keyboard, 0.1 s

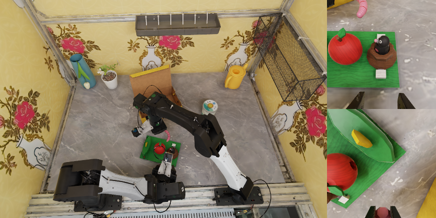R -46 832 420, 2 100 0, -45 1 89, 15. L 5 855 250, 23 61 76, 96 0 -29, 37. Camera 919, -1 84 55, 100 2 0

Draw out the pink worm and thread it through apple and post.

R> x15 L> x1
